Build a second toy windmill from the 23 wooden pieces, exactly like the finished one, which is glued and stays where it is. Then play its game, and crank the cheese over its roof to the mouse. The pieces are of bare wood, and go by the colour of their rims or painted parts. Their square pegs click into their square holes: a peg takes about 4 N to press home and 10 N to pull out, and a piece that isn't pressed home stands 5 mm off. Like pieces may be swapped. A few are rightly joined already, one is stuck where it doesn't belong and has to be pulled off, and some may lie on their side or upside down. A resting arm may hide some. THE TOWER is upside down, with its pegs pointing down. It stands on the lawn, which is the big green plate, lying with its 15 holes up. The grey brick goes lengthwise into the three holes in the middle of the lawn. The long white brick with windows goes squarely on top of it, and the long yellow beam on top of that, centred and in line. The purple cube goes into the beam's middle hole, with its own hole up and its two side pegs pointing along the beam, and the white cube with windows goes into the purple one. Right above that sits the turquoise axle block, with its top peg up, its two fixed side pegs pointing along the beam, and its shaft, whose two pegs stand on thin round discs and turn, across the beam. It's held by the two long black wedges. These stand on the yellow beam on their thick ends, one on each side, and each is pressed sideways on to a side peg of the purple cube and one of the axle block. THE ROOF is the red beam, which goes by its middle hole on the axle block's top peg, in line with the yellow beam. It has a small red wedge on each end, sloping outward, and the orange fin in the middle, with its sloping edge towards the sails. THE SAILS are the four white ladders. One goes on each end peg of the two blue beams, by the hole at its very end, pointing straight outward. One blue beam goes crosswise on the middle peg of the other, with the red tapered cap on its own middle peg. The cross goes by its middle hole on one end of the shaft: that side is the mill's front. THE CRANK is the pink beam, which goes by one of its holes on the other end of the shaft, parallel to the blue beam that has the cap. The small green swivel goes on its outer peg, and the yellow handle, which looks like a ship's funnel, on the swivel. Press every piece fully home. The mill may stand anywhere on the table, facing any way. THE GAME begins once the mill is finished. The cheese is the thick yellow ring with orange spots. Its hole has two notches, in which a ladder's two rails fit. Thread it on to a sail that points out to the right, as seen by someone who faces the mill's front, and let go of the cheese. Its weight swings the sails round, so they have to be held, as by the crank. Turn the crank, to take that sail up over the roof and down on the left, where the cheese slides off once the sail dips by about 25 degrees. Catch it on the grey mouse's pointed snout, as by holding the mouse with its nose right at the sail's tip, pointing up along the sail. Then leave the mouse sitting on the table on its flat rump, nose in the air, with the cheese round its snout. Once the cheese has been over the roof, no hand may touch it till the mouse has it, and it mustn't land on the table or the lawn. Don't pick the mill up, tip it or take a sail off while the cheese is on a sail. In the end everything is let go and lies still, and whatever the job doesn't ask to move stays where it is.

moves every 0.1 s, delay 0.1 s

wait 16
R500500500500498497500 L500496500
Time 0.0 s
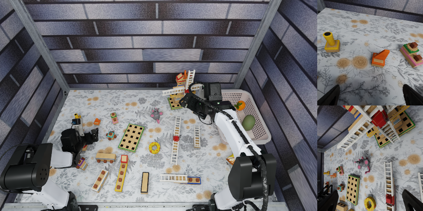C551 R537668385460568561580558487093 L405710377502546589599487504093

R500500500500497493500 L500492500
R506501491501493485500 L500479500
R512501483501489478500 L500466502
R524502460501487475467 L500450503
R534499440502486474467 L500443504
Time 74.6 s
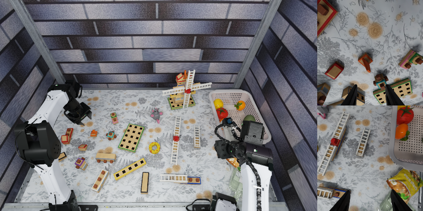C551 R568672335490582556599500517058 L407692378512599506551489585041

L502500490484456486500
L503501492486460488500
L505503494490470490500
L507506495492477493500
L506508495495486495500
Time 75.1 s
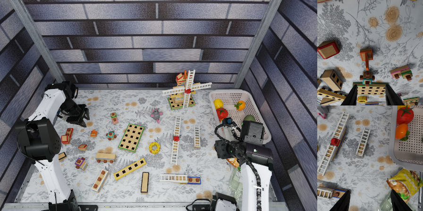C551 R568672335490582556599500517058 L408695377523597501508497600041

L505510495496492497500
L504506496497495498500
L502500497499497498500
L501498497
L501498496
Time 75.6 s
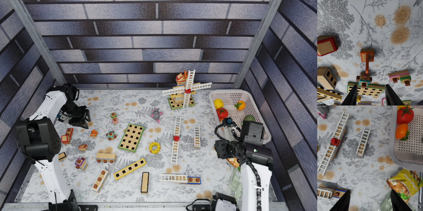C551 R568672335490582556599500517058 L408698377525597500502499600041

L502497495
L502497495
L501497495
L501496495
L501496494
L502496495
L502496494
L501496494
L501496494
L503505493
L505513492
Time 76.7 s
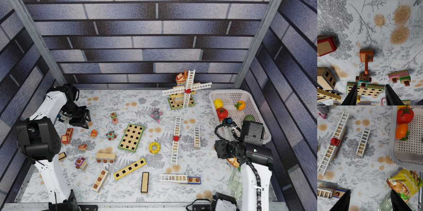C551 R568672335490582556599500517058 L408699377525597501501499600041

L507519493
L506516497
L507511501
L506505501
L506503500
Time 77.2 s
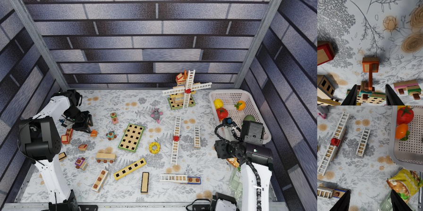C551 R568672335490582556599500517058 L410708375525597499501501600041

L505503499
L505504498
L505505497
L506505497
L506506496
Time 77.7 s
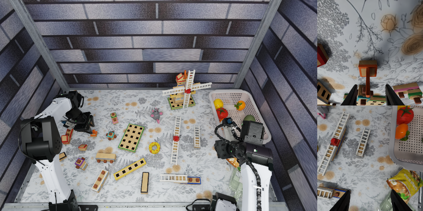C551 R568672335490582556599500517058 L410710376525597501500499600041

L505504496
L504502496
L503500496
L503499496
L503499495
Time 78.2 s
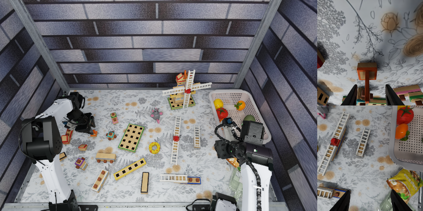C551 R568672335490582556599500517058 L411712376525597502500498600041

L503499495
L503499495
L503499495
L503499495
L503499495
L503499495
L503499495
L502499495
L501499497
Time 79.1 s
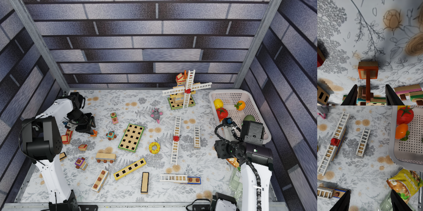C551 R568672335490582556599500517058 L412712376526597500500500600041

hold
hold
hold
hold
L499500500500500501460
L499500500500500501460
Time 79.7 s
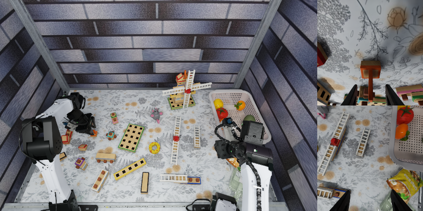C551 R568672335490582556599500517058 L412712375526597499500501600018

L499499501500500501482
hold
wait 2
L499493500
L499486500
L498474501502503501496
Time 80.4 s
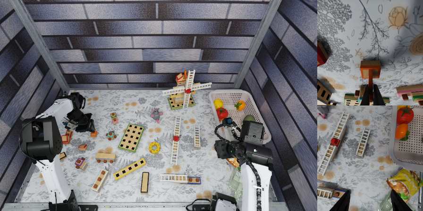C551 R568672335490582556599500517058 L412711375526596498500502600005

L496464502503506502496
L491466500507522504496
L486471498510537507496
L480480495512548509496
L476482495513554510496
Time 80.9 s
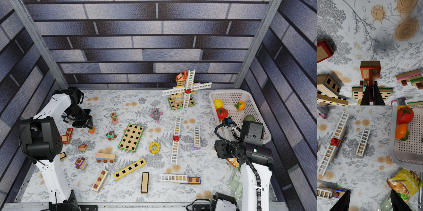C551 R568672335490582556599500517058 L411703375523597497525497597005

L472481498514557511496
L469479500515559511496
L466478501514560511496
L466477502513561511496
L465477502511562511496
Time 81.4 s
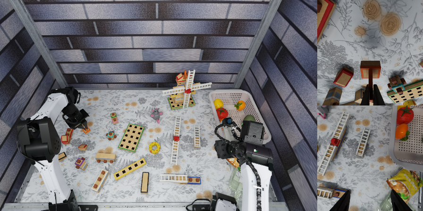C551 R568672335490582556599500517058 L402702373513599495580493559005

L465477502510562512496
L464478501508562512496
L464477501507562512496
L465477502505562511496
L466476503504562511496
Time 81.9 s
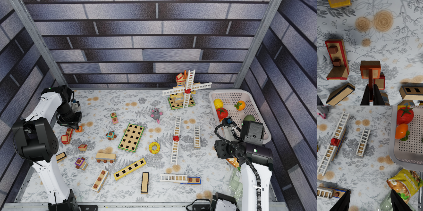C551 R568672335490582556599500517058 L391699372500600494600499492005

L468476503502562511496
L469478502500562511496
L470479501498562511496
L471480501497562511496
L473481502496559510496
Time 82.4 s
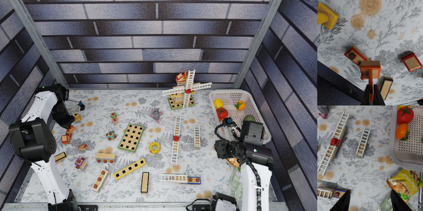C551 R568672335490582556599500517058 L382697371488599493569504428005

L476481503495556510496
L480483505496550509496
L483484506496545508496
L486490507499534506496
L489495507501525505496
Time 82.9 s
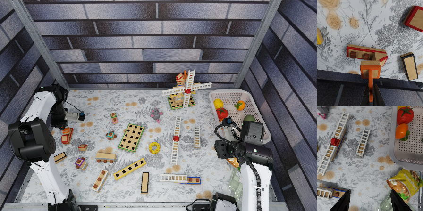C551 R568672335490582556599500517058 L377696371478597492519496402005

L492500506502516504496
L494502504503510503496
L494497505505506503496
L494493505505504502496
L495490505506502502496
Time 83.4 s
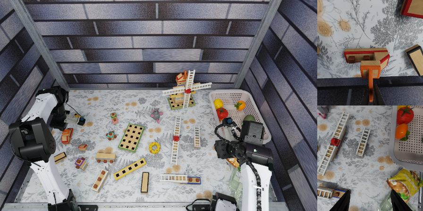C551 R568672335490582556599500517058 L376700371476597492507493400005

L495489505506502502496
L496489505506502502496
L496489504505502502496
L496489503505502502496
L496489503505501502496
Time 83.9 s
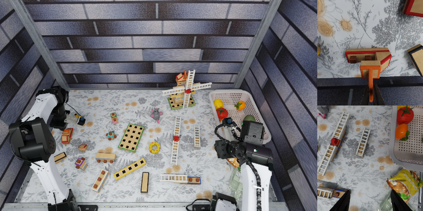C551 R568672335490582556599500517058 L376700371476597493506494400005

L496489503505501502496
L496489503505501502496
L496489503505501502496
L496489503505501502496
L496490503504501502496
L497493502503501501496
L498498501
hold
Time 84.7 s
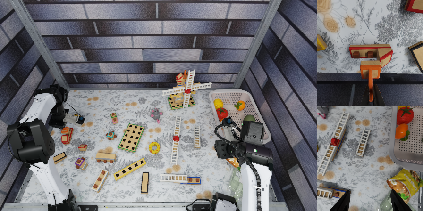C551 R568672335490582556599500517058 L375697372474597497506498400005

hold
hold
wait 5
L497501501
L494502503502500500496
L495506502
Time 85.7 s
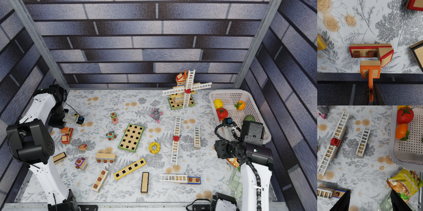C551 R568672335490582556599500517058 L374697372474597497505499400005

L497509501
L500510501
L500509503
L500509503
L500509502
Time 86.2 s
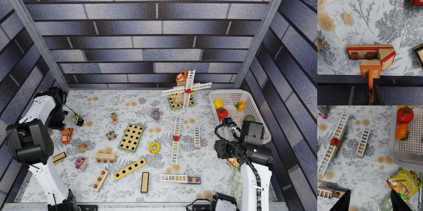C551 R568672335490582556599500517058 L373701372474597498506499400005

L500508502
L500504503
L500501503
L500500502
hold
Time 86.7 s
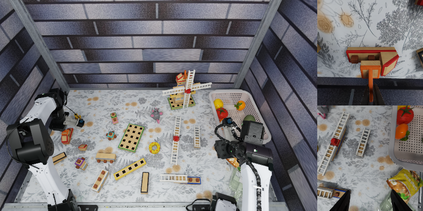C551 R568672335490582556599500517058 L373703372474597499505500400005

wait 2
L501503500
L502505499
L502505499
L502503500
L501500501
hold
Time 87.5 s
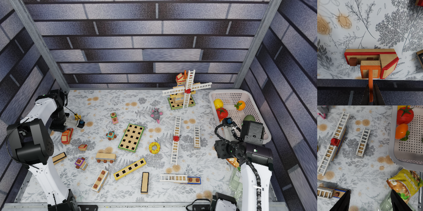C551 R568672335490582556599500517058 L373704372474597498505500400005

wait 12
L501502501
L501503501
L501505500
L501506500
L501505500
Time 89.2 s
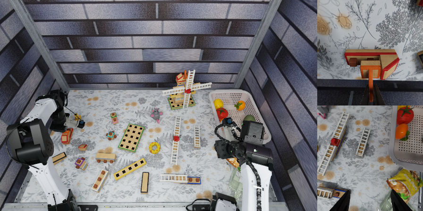C551 R568672335490582556599500517058 L373705371474596499505500400005

L500503501
L500504501
L500503501
L500503501
L500503500
L500504500
L500504500
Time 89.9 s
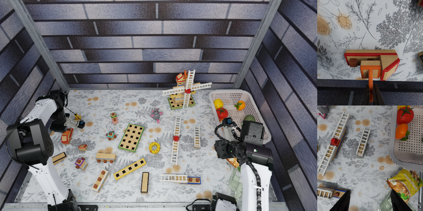C551 R568672335490582556599500517058 L373705372474596499505501400005

L500503500
L500504500
L501504500
L501504500
L500504500
L501505500
L502507501499500500496
L501507501
L501507500
L502507500
L502507499
L502507499
L502507500
L501507500
L501507500
L501507500
L502507500
L502507500
L501506500
L502507500
L501495501
L501483503
L501483504
L501488504
L502498499
L502502497497500499496
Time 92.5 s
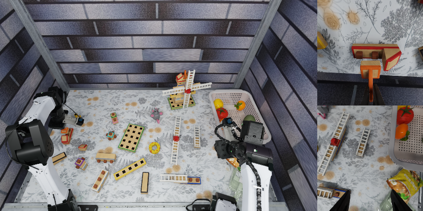C551 R568672335490582556599500517058 L373700373473596501505502400005

L502502499
L501502500
L501502500
L501502500
L501502500
L501502500
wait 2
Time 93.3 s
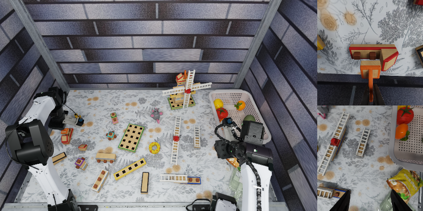C551 R568672335490582556599500517058 L373700372474596500505501400005

L501502501
L501503501
L501503500
L501502500
hold
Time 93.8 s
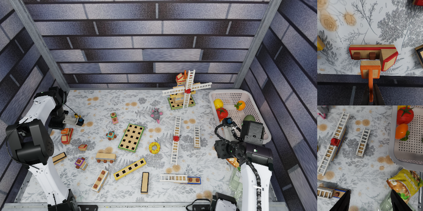C551 R568672335490582556599500517058 L374700373474596499505501400005

L501501501
L501501501
L501504501
L501508499
L500511498
L500513497
L500513497
L500509499
L500506500
L500505500
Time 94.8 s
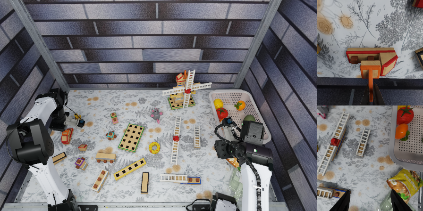C551 R568672335490582556599500517058 L374702372474597499505500400005

L500505499
L500505499
L500505499
L500505499
L500505499
L500505499
L500504499
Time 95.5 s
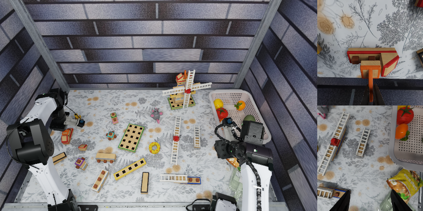C551 R568672335490582556599500517058 L374703372474596499505500400005

L500502499
hold
hold
hold
L500503499
L500504499
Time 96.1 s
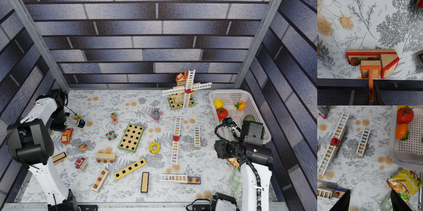C551 R568672335490582556599500517058 L374704372474597499505500400005

L500505500
L499505501
L499503501
L499502500
hold
